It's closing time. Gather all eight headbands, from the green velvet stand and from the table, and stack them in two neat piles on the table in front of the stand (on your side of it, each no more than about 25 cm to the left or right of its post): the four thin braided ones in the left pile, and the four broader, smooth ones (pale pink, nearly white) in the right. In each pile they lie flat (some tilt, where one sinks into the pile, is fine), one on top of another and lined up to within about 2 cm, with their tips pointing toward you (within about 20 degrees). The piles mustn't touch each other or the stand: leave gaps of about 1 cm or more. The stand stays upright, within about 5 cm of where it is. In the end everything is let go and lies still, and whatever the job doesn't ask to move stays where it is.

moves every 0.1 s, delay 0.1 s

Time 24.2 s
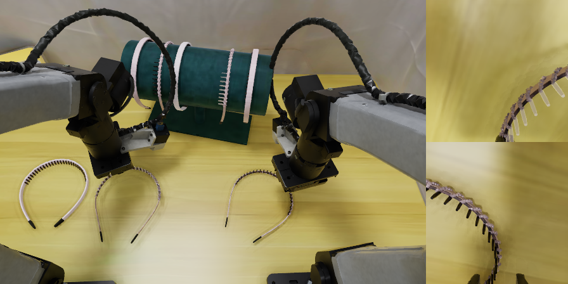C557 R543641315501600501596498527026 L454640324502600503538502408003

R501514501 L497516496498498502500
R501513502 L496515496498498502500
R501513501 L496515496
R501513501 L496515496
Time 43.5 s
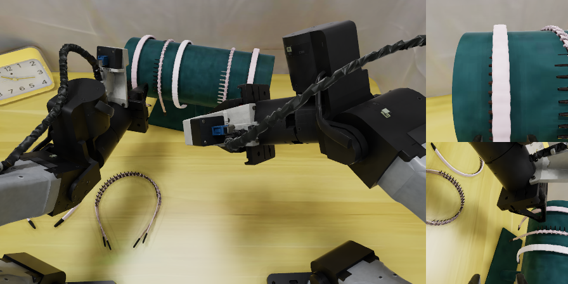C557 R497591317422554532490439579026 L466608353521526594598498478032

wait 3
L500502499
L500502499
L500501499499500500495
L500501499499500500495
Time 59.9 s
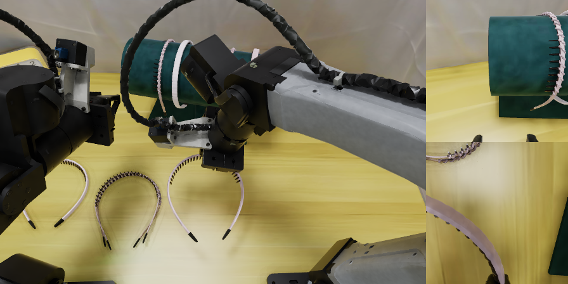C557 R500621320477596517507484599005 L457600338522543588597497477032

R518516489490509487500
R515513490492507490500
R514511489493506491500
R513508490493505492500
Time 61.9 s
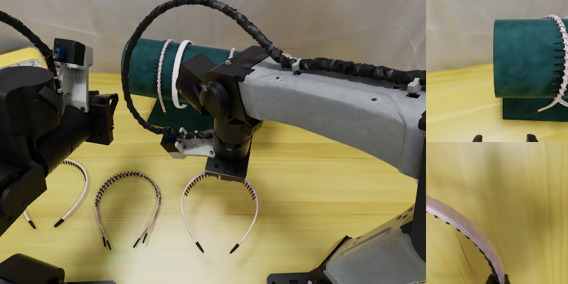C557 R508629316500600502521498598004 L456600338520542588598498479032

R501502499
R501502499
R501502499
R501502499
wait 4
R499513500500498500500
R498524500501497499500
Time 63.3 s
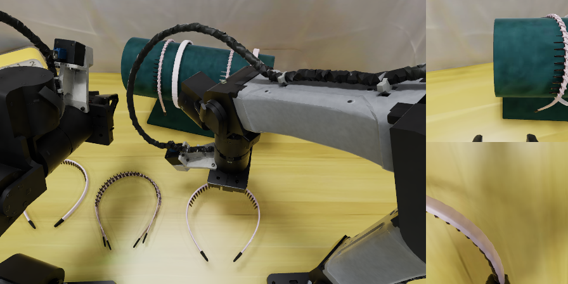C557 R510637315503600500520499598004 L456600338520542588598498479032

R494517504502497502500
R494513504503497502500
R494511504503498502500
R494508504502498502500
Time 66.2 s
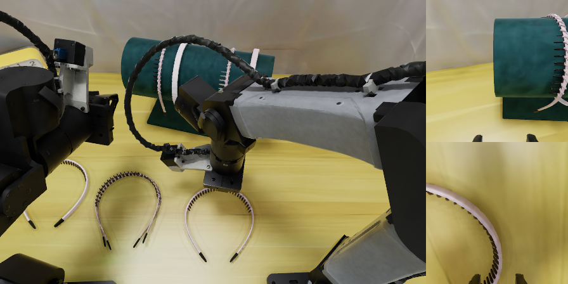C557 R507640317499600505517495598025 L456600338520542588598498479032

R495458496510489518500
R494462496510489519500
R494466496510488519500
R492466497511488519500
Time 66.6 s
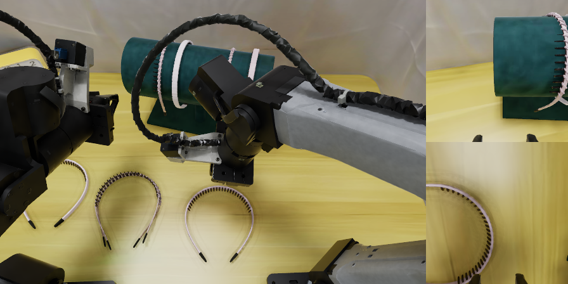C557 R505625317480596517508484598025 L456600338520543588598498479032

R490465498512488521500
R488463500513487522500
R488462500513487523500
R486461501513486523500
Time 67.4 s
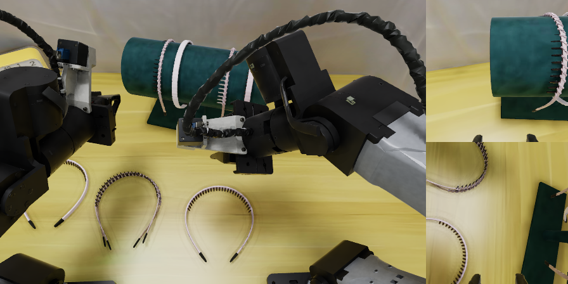C557 R501606317444577530497462593025 L457600338521543588598498478032

R490477499508492514500 L515493501502496499500
R491479498507493512500 L508488504503494498500
R492480499507494511500 L507487505504494498500
R494480500507495511500 L511488504503496499500
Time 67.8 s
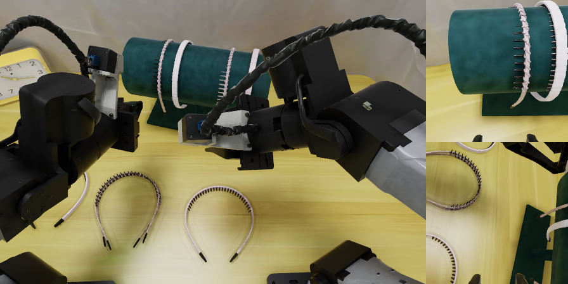C557 R499600317433568530495455589025 L466602337524545586597498474032

R495481499507495510500 L510490503503496499500
R496483499506496509500 L506490503502496499500
R496484499505496509500 L505490503502496499500
R496485499505496508500 L505490503502496499500
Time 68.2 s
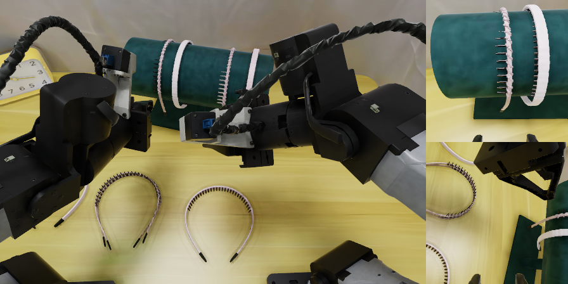C557 R498596317428562530495451587025 L471601337523544587597499475032

R496485500505496508500 L506491502502497499500
R497486499505497508500 L505491502502497499500
R498487499504498507500 L502491502502497499500
R498489499503498506500 L500491503502497499500
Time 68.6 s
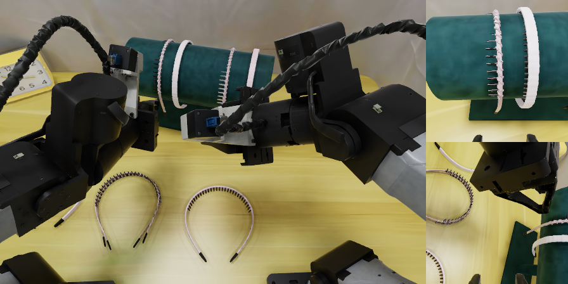C557 R497595317425558530494449586025 L474601336523544587597499475032

R498490499503499505500 L499492503502497499500
R499491500503499504500 L499492503502497499500
R499491500503499504500 L499492502502498499500
R500493500502499504500 L499492502
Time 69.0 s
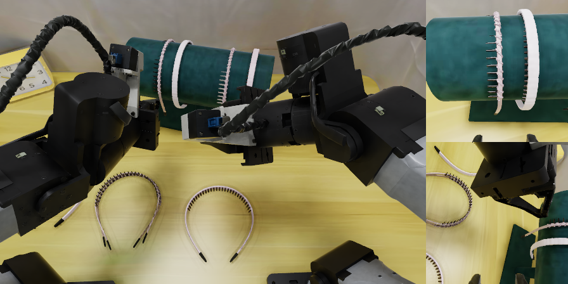C557 R497593317423557530495448585025 L474601337522543587597498476032

R499495500502499503500 L499494502
L499496501
hold
hold
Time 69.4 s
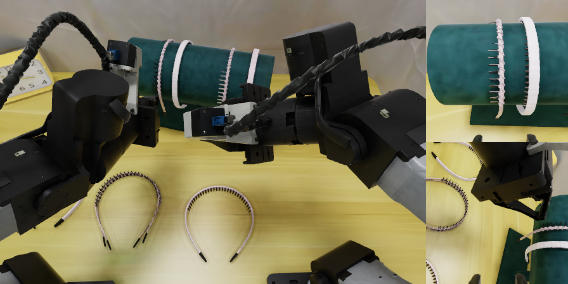C557 R497592317421554530496446584025 L474599337521542588597498478032

hold
hold
L503503511
L505507520500501501500
L506508520
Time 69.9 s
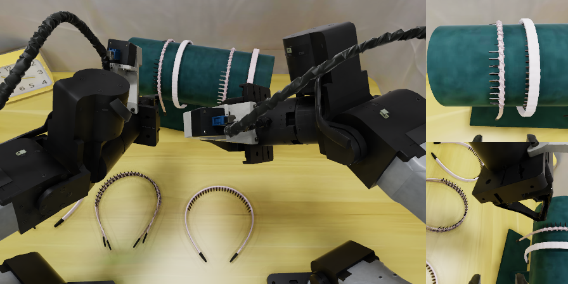C557 R497592317421553530496446584025 L474599339521542588598498478032

L506508520
L507504519502503500500
L506502517502503500500
L505503515
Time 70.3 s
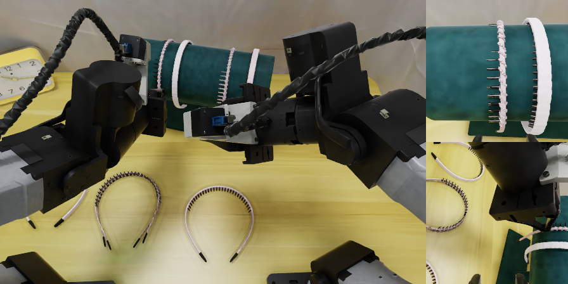C557 R497592317421553530496446584025 L475602344520543588598499479032

L505502513
L504503513
L503503509
L503503508
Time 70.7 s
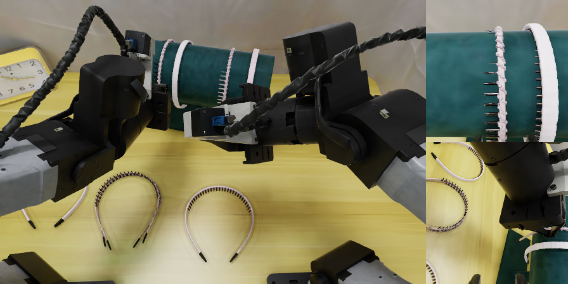C557 R497592317421553530496446584025 L477604348520542588598499478032

L503503508
L503505510
L502507510
L502505507
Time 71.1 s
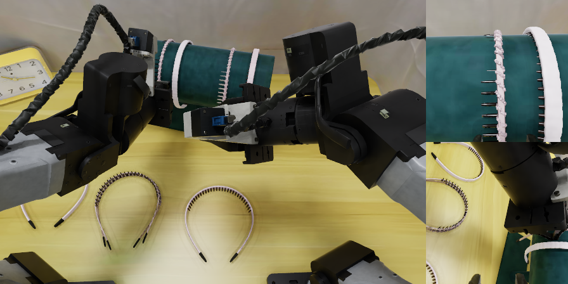C557 R497592317421553530496446584025 L477604350520542589598499478032

L501503505
L501502503
L501502502
L501502502
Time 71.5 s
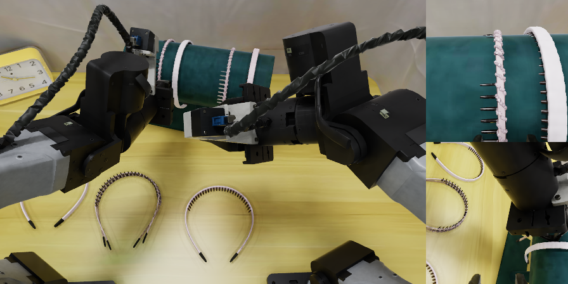C557 R497592317421553530496446584025 L478605351521542589597499478032

L500502502
L500502502
L500502501
L501502500
L500502500
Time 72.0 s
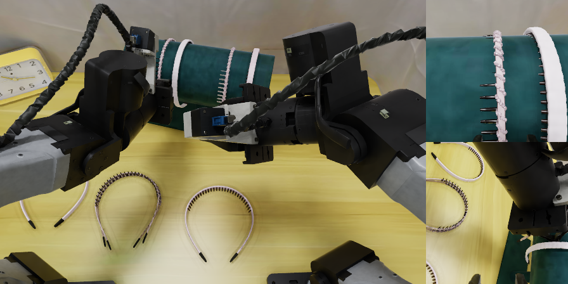C557 R497592317421553530496446584025 L478605352522541588597499477032

L500502500
L500502500
L500502499
L500502499
L500502499499500500495
L500502499499500500495
L499502499499499500490
L499502499499499501490
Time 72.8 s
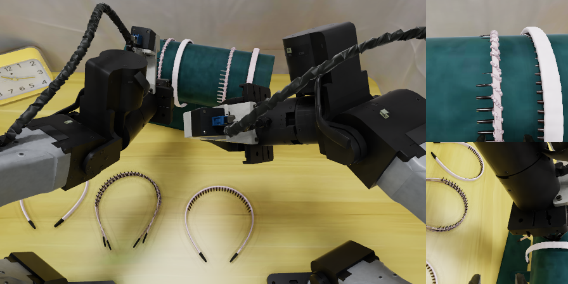C557 R497592317421553531496446584025 L478605352523541588597499476026

L498501499499499501490
L498501499500499501490
L499500500500499500492
L499500500500499500494
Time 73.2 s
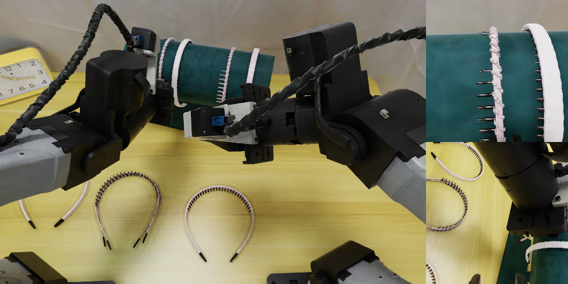C557 R497592317421553531496446584025 L478605352522542588597499476012

L497498499500499500495
L496496499500499500495
L482496502
L468496505
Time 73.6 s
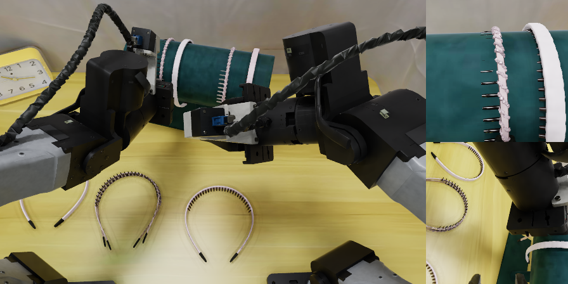C557 R497592317421553531496446584025 L477605352522543588597499476004

L457497506
L458499505501503500500
L476503499500506501505
L479505499500508501500
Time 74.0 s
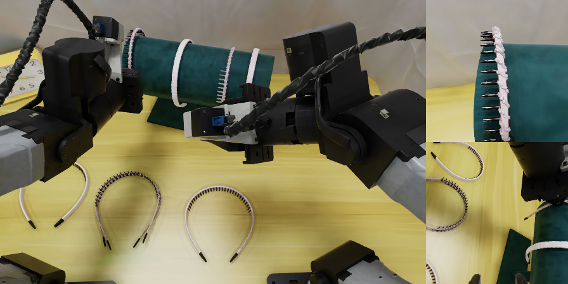C557 R497592317421553531496446584025 L462603356515542590599499484003

L477503500500508500500
L480502500500507500500
L478501497501507500500
L478500495500508499500
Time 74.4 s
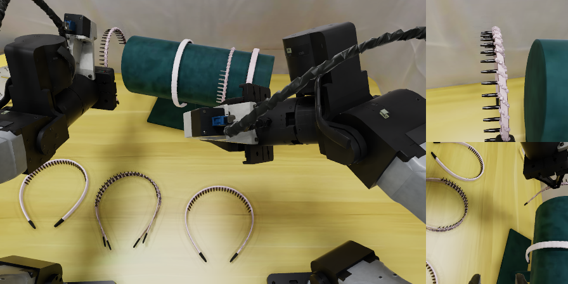C557 R497592317421553531496446584025 L452604358514543589599500485003

L478500480498509497500
L482499467496509495500
L494499459495512494500
L500503454493512493500
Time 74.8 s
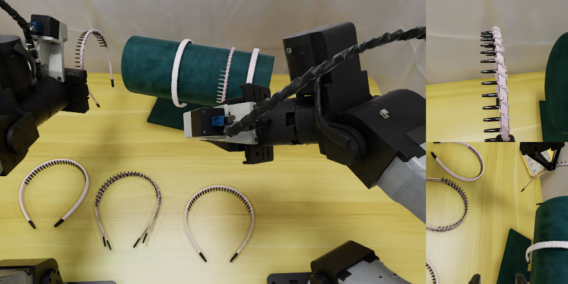C557 R497592317421553530496446584025 L441603354516544588599497483003

L502509451490512493500
L503513447488512492500
L507512445487512491500
L512511444487513490500
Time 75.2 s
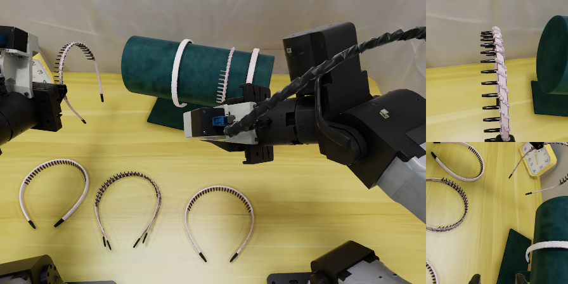C557 R497592317421554530496446584025 L436601341522547585598491480004

L518507447488513490500
L523500449490513490500
L528496450491513490500
L531495450491512489500
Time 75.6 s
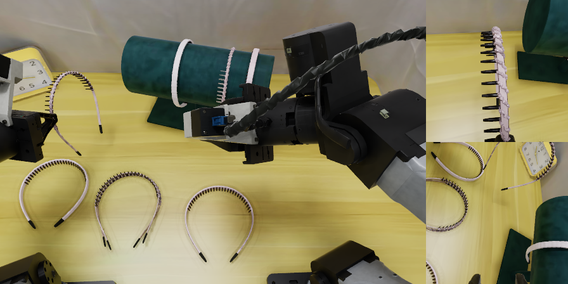C557 R497592317421554530496446584025 L436602327529555578596482477004

L533496449491511489500
L535495450490510488500
L536495450491510488500
L529497463493509489500
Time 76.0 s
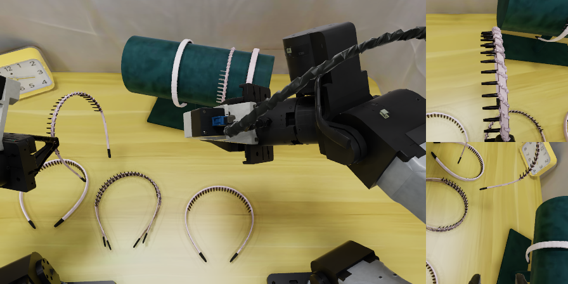C557 R497592317421554530496446584025 L442599313536559572593476473004

L533497465492509489500
L538494465492509488500
L536491469494508489500
L540491481492506487500
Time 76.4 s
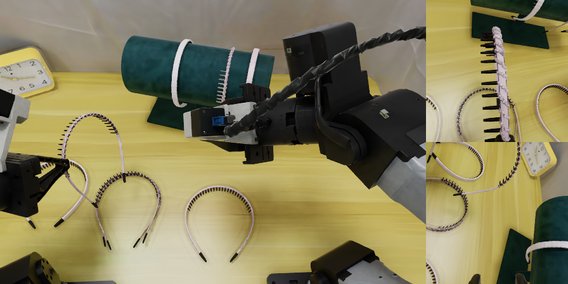C557 R497592317421554530496446584025 L449598303544562565590468469004

L541494493489505486500
L535494500491502488500
L520495515492492490500
L512496524494488492500
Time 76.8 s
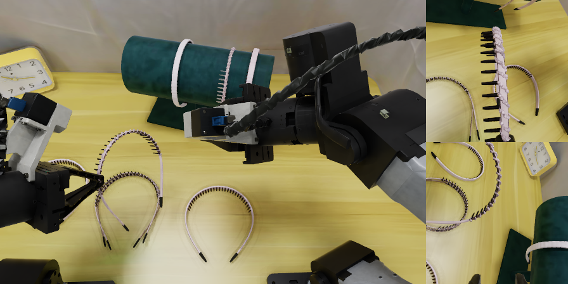C557 R497592317421554530496446584025 L463596297559563550580457459004

L512498524495492493500
L512499521496494494500
L511498517498496495500
L511498512500498496500
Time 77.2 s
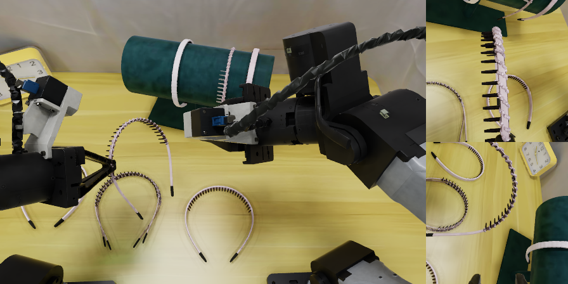C557 R497592317421554530496446584025 L466595302558564550581451468004

L511498510500499496500
L510498510500500496500
L510498509500500496500
L510498509500501496500
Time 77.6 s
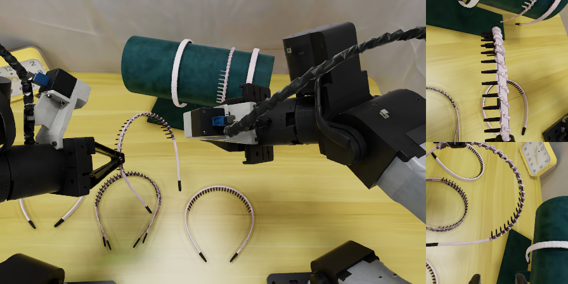C557 R497592317421554530496446584025 L469595305559564550581449470004

L509497506501501497500
L507497504502501497500
L505496502502501497500
L504496501503501497500
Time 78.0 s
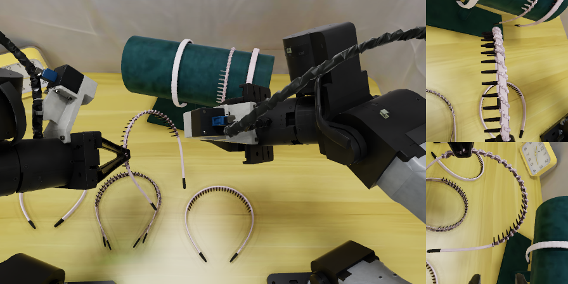C557 R497592317421554530496446584025 L470595307559564549580448471004

L503497501502501498500
L504497501502501498500
L503498500502501498500
L503499500
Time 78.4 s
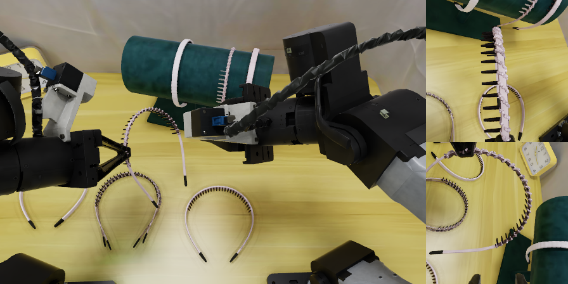C557 R497592317421554530496446584025 L471595307560563550580447471004

hold
L501503499
L501503499
L501501499
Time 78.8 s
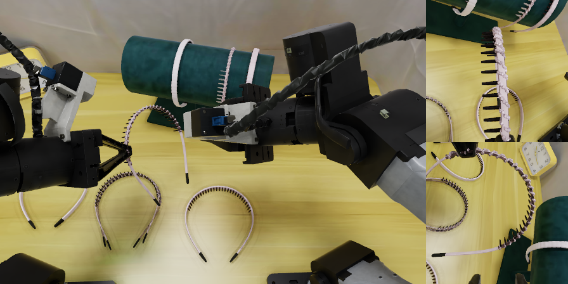C557 R497592317421554530496446584025 L471594307561561551579447470004

hold
hold
hold
hold
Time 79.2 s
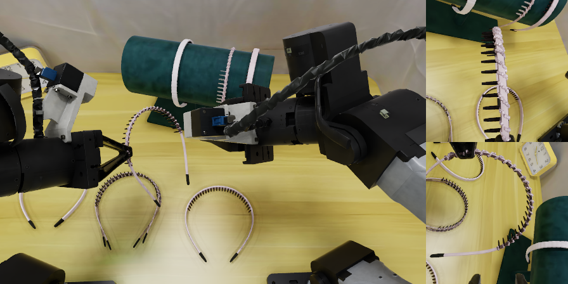C557 R497592317421554530496446584025 L471594307561562550579447470004

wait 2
R489498509
R477495518499499501500
R475493522
R471487528501500503500
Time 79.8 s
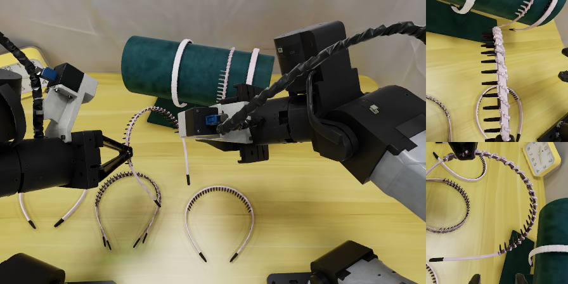C557 R494594318422556528494448585025 L471594307561561550579446470004

R472483527504500504500
R473479524505500505500
R475485520505501505500
R479491516504501504500
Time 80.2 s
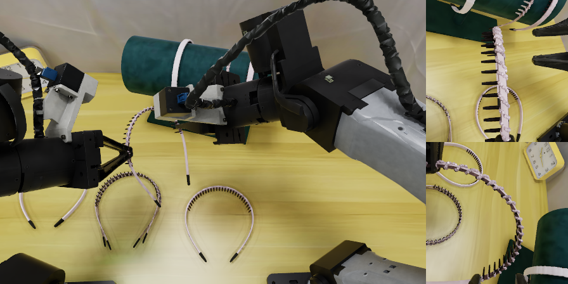C557 R487594324421556525492450586025 L471595307561562550579446470004

R481493514504501503500
R485492512503502503500
R487492511503502503500
R487490511504502504500
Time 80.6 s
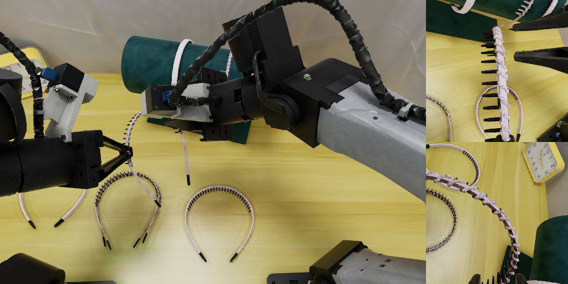C557 R483596326421556526492450586025 L471595307561562550579446470004

R487492511503501503500
R487494510503501503500
R487495510502501503500
R487494509503501503500
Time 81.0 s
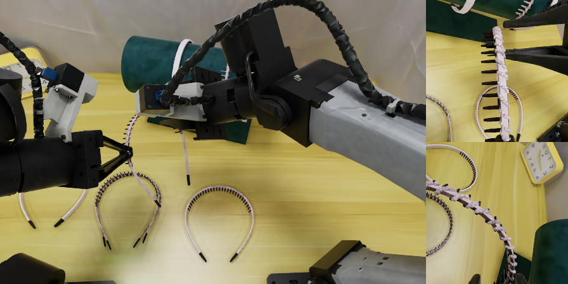C557 R481596327421556526493449586025 L471595307561562550579446470004

R490493508503501503500
R492492507502501503500
R494492507502501503500
R494493506502501502500
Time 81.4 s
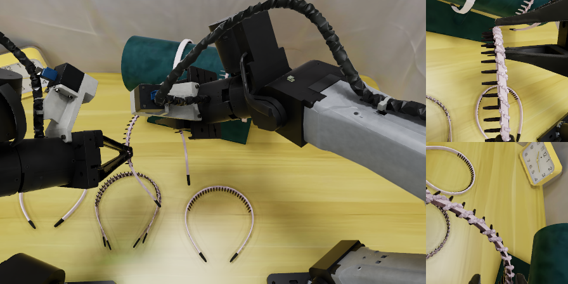C557 R479597328421555527493448585025 L471595307561562550579446470004

R494493506
R495493506
R495493505
R496492504
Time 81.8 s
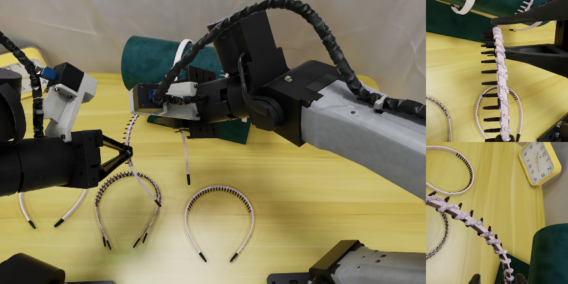C557 R478597329421555527494448585025 L471594307561561550579446470004

R497493503
R499496502
hold
hold
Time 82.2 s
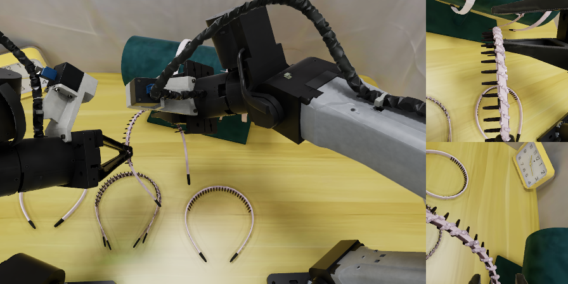C557 R477595330420553528495447584025 L471594307561561550579446470004

hold
R503499499
R505498498
R505498498
R504498497
R504498496
R504498496
R504498497
R504498497
R503497497
R502497498
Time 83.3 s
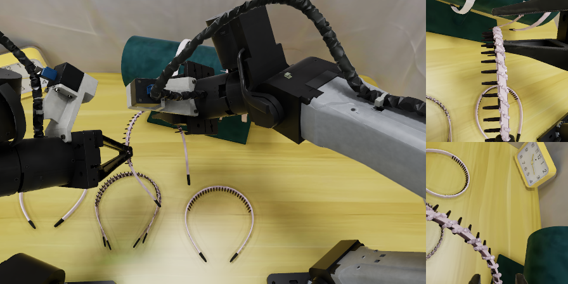C557 R478595329420553528495447585025 L471594307561562550579446470004

R501497498
hold
hold
hold
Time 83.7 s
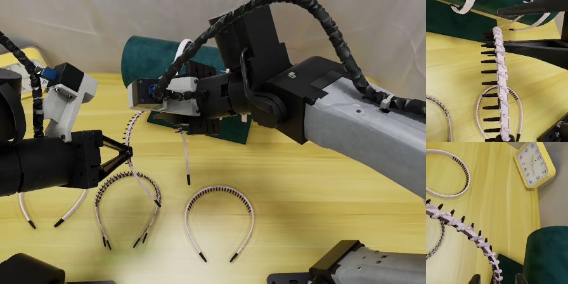C557 R478594329420553528494447585025 L471594307561562550579446470004

hold
R500500500500500500495
R500500500500500500495
R500500501500500500490
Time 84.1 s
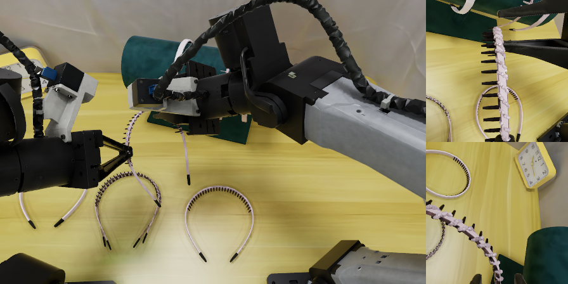C557 R478594329420553528494447585022 L471594307561562550579446470004

R500500501500500500490
R500500500500500500491
R500501500500500500494
R500501500500500500495
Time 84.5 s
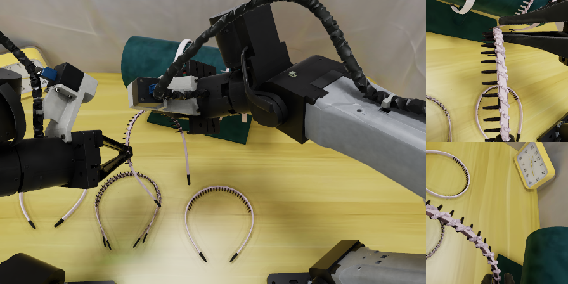C557 R478594329420553528494447585008 L471594307561561550579446470004

R500501500500500500495
hold
hold
hold
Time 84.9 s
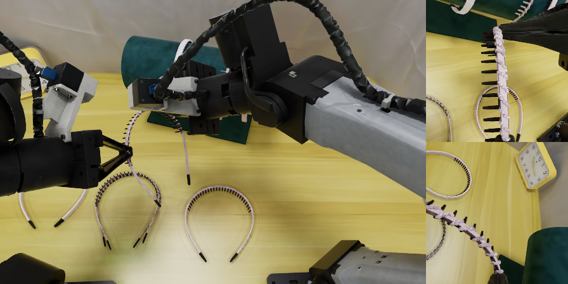C557 R478594328420553527494447585002 L471594307561561550579447470004

hold
R499501501500501500514
R499501501500501500511
R498502502500501500508
R497503502
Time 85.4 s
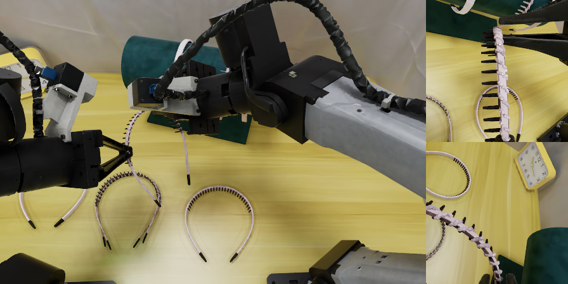C557 R478594329420553527494447585013 L471594307561561550579447470004

R498503501
R498504500
R499505500
R499505500
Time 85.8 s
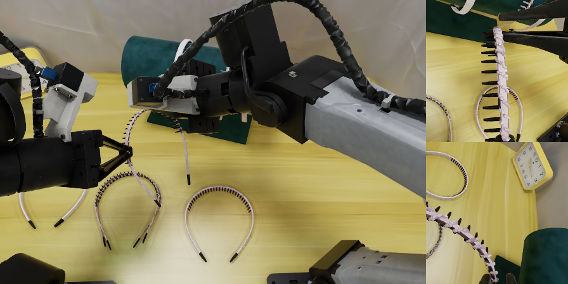C557 R478593329420552528494446584013 L471594307561561550579447470004

R499505501
R499505501
R500505501
R500505501
R500504501
